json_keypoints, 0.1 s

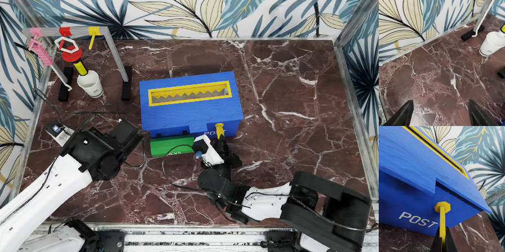R 286 -79 112, 98 -6 -19, 7 -78 62, 5. L 230 300 202, 44 63 -64, 82 -57 0, 73. Camera 3 1 867, 40 2 -92, 0 -100 -2
{"right": {"points": [168.1, -71.3, 134.4, 284.9, -68.9, 104.1, 286.6, -88.8, 119.8]}, "left": {"points": [177.7, 224.1, 278.9, 268.2, 273.9, 202.3, 191.8, 326.3, 202.1]}}

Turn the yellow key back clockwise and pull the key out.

{"right": {"points": [168.2, -80.5, 141.9, 282.8, -62.4, 109.8, 285.2, -81.9, 113.6]}, "left": {"points": [177.8, 224.1, 279.0, 268.9, 273.4, 202.3, 191.3, 326.7, 202.1]}}
